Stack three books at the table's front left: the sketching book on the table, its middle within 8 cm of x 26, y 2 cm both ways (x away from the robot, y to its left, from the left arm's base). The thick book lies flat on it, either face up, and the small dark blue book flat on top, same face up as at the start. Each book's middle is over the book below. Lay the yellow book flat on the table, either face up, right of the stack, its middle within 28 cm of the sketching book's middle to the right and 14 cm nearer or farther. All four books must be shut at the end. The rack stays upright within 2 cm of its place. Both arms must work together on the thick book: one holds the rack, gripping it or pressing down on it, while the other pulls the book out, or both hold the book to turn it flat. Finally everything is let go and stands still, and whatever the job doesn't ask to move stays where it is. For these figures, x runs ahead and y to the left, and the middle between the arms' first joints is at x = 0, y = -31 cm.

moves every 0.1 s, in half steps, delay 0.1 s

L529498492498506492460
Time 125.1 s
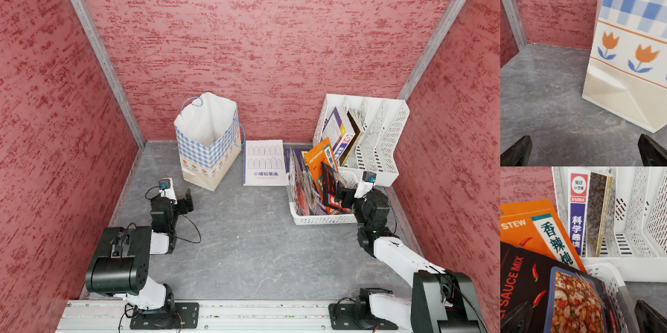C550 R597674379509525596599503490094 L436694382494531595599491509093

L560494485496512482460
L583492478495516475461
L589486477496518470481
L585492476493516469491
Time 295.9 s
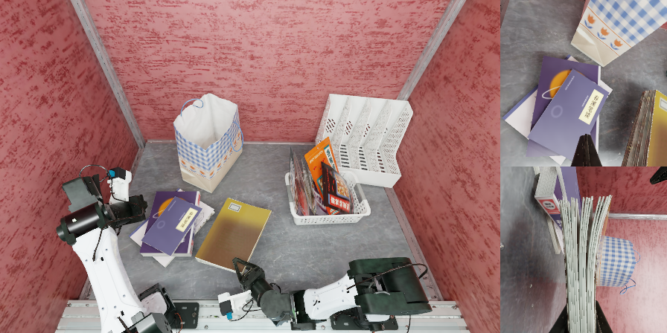C550 R494687314436514575489401508018 L428654344520572567595469505000

R506582517501502487490
R505576513502502489490
R504562509502502491490
R508562509502502489490
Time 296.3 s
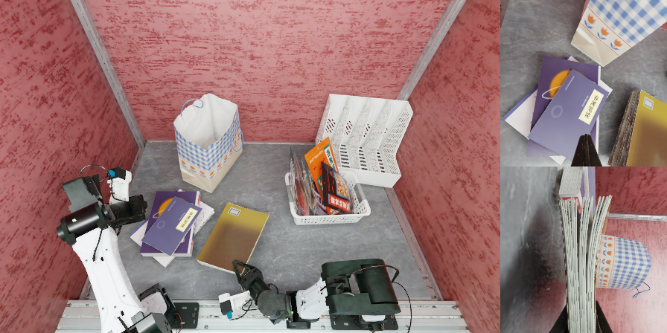C550 R494698316436516575486401509018 L428654344520572567595469505000

R508554509502504489490
R510552508502504489490
R510544508502504489490
R510540508502504489490
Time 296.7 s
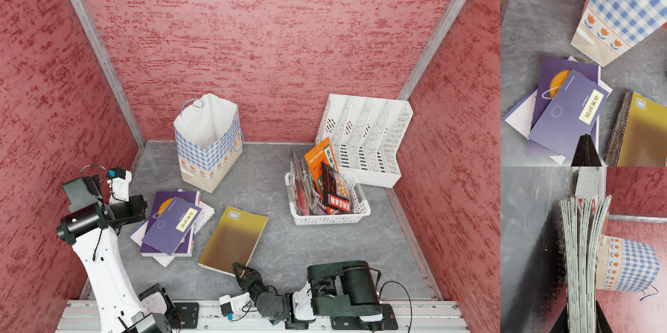C550 R494704316435517574484402509018 L428654344520572567595469505000

R508538509502504491490
R510542508502506489490
R510546508502506489490
R510548508501506485490
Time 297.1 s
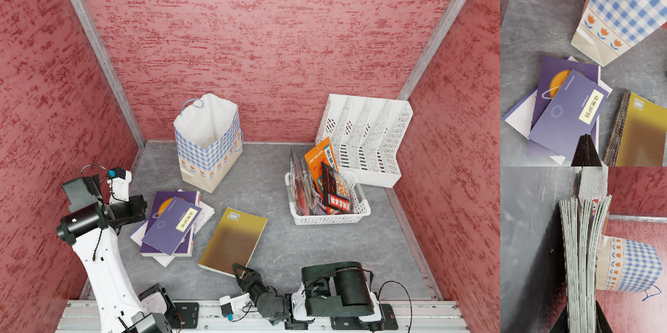C550 R493705316435516574486401509018 L428654344520572567595469505000

R510552508503504483490
R512550508502504481490
R514548507502504481490
R514546507504504479490
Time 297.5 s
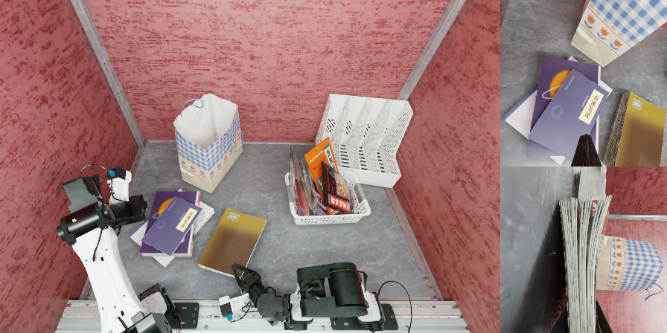C550 R493706316435515574489401510018 L428654344520572567595469505000

R514546507503504477490
R514546507503504477490
R514546507503504477490
R514546507503504477490
R514546507503504477490
R514546507503504477490
R514546507503504477490
R514544507503504477490
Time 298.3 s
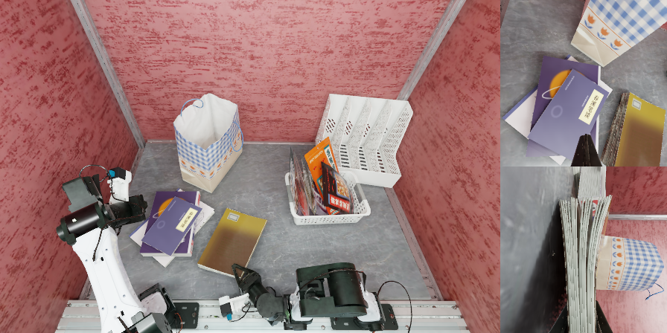C550 R493706316435515574490401510018 L428654344520572567595469505000

R516542507503504477490
R515540505503502477490
R517540505503502477490
R517540505503502477490
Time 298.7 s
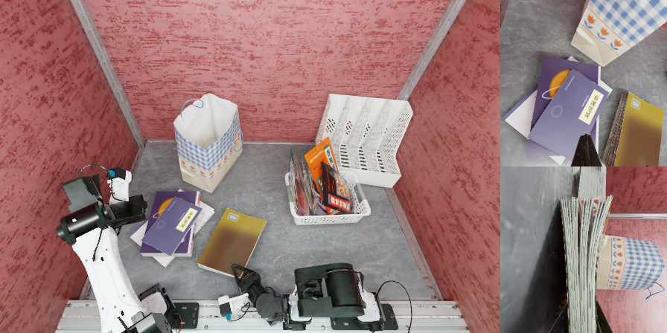C550 R492707316435514575490401510018 L428654344520572567595469505000

R517540505503502477490
R517540505503502477490
R517540505503502477490
R517538505503502477490
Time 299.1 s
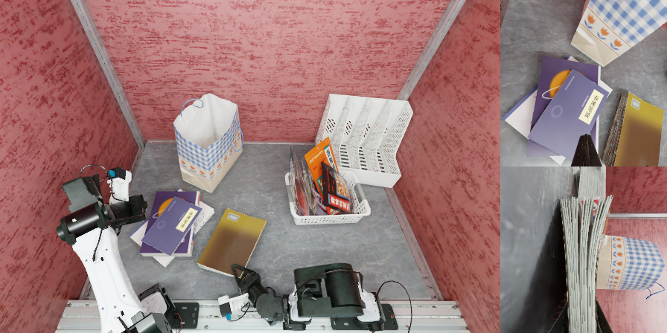C550 R492707316435514575491401510018 L428654344520572567595469505000

R517538505503502477490
R517538505503502477490
R517538505503502477490
R517538505503502477490
R517538505503502477490
R515538505503502477490
R515536505503502477490
R515536505503502477490
R515536505503502477490
R511536504493502475530
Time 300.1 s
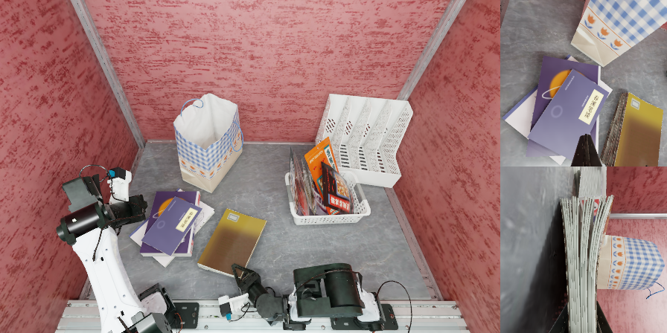C550 R492707316435514575491401510018 L428654344520572567595469505000

R505536505482504471530
R501528504472504473524
R496522503463504479500
R508516488461504482500
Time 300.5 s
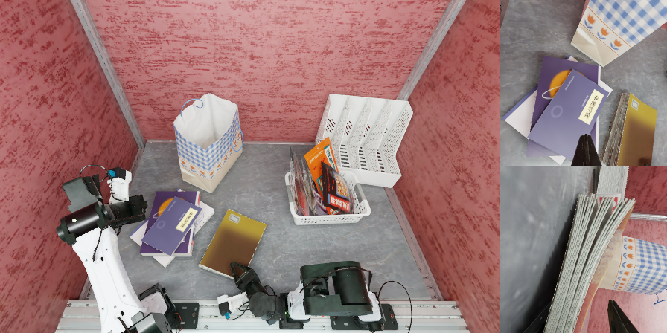C550 R493710317439526575478404516047 L428654344520572567595469505000

R515508472460504486500
R531502451460502486500
R542500438463502487500
R547492423461500488500
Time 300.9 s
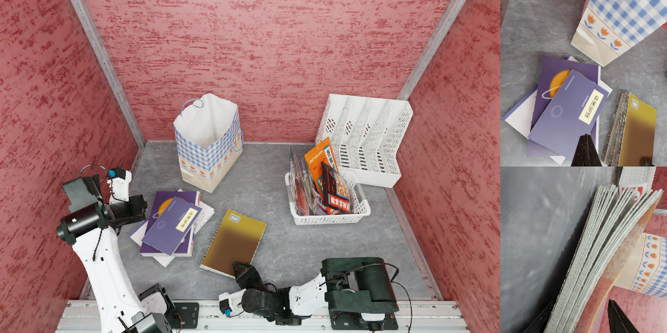C550 R496711316446543572468410530047 L428654344520572567595469505000

R548486418459502490500
R545460440457510501500
R537434460458518513500
R529414473458526523500
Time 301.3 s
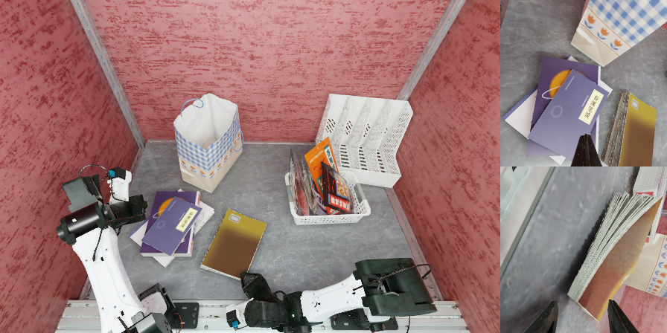C550 R503707306449556565463417543047 L428654344520572567595469505000

R524404479457528527500
R523404481457528529500
R525406483457528529500
R527404484457528529500
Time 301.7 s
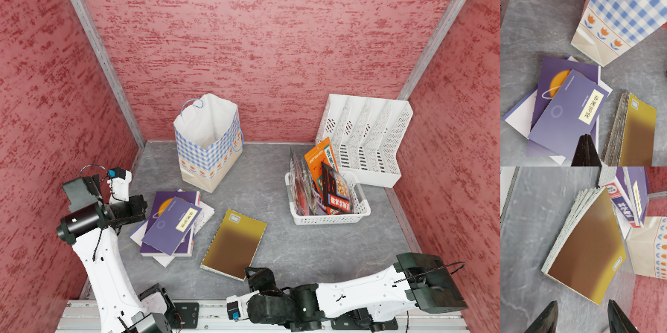C550 R505692305450560562480422559047 L428654344520572567595469505000

R526402486457528529500
R522432487466522521500
R518464490475516516500
R516492488481510508500
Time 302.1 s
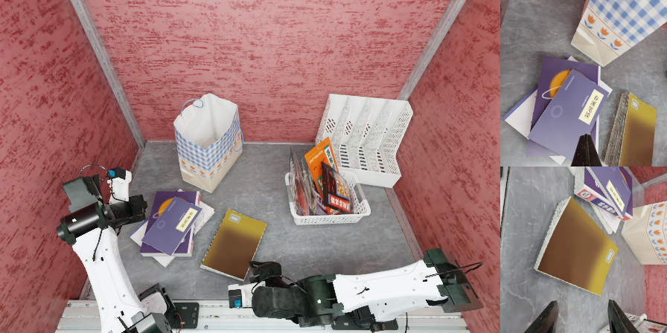C550 R506678304449562559495429570047 L428654344520572567595469505000

R510494490485506507500
R504488489488504511500
R500486490488504513500
R498484490488504513500
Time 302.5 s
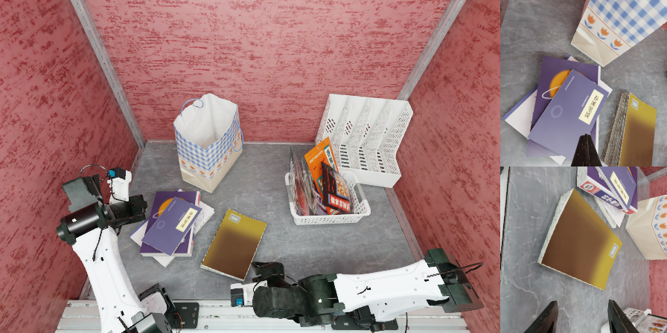C550 R508679304452565559494431572047 L428654344520572567595469505000

R498484490490504512500
R498484490490504512500
R498482490490504512500
R498482490491504514500
R496482491491502514500
R496482491491502514500
R496482491491502514500
R496482491491502514500
R496482491491502514500
R496482491491502514500
R496484493490502512500
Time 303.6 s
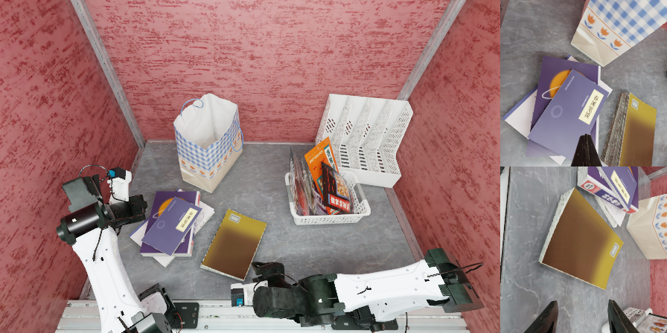C550 R508679303452565558495431573047 L428654344520572567595469505000

R496486493492502510500
R497492495495502507500
R497494496
R498494498
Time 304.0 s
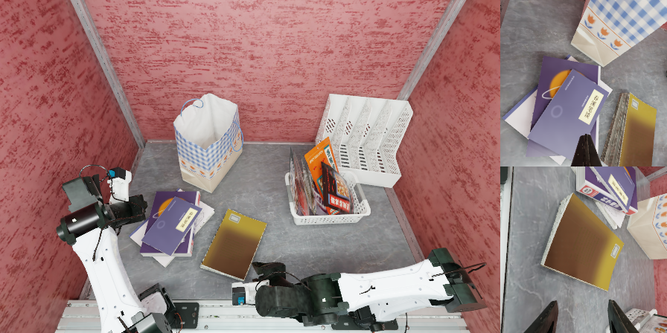C550 R508678303450565557498433575047 L428654344520572567595469505000

R498494498
R498494498
R498496498
R498494498 L500500500500500500540
R498494498 L500500500500500500540
R498494498 L500500500500500500540
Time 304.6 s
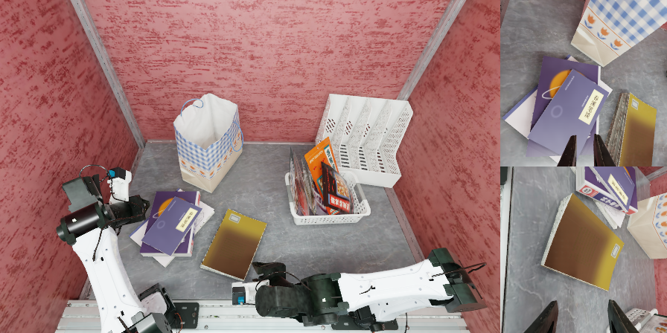C550 R508678303450565557499434575047 L428654344520572567595469505027

R498494498 L500500500500500500521
R498494498 L500500500500500500513
R498496500
R498496500
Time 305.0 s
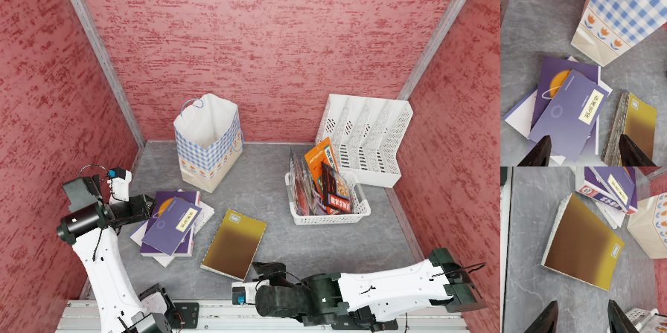C550 R508678303450565557499434575047 L428654344520572567595469505060

R498496500
R498496500
R498496500
R498496498
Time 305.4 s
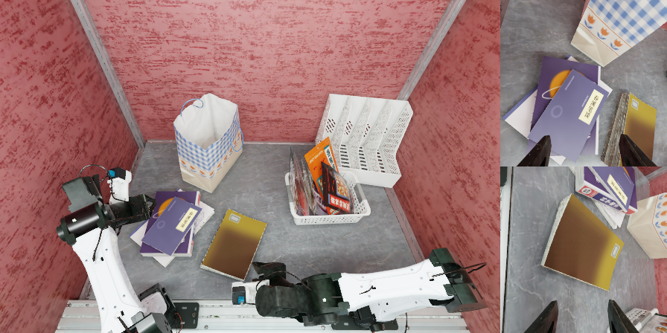C550 R508678303450565557499434575047 L428654344520572567595469505060

R498498498
R498498498
hold
R498498500
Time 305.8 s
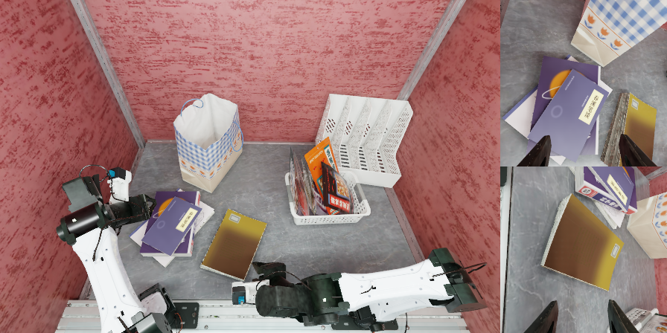C550 R508678303450565557499434575047 L428654344520572567595469505060

hold
hold
hold
hold
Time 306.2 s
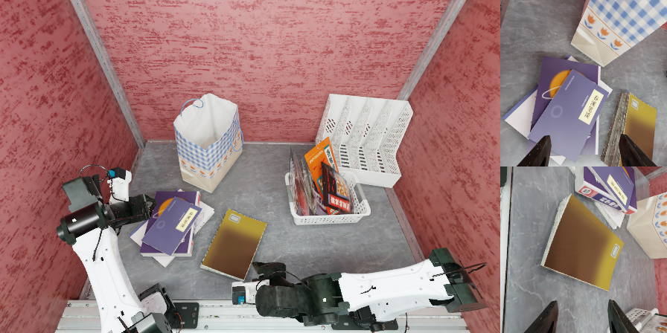C550 R508678303450565557500434575047 L428654344520572567595469505060

hold
hold
hold
hold
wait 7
done
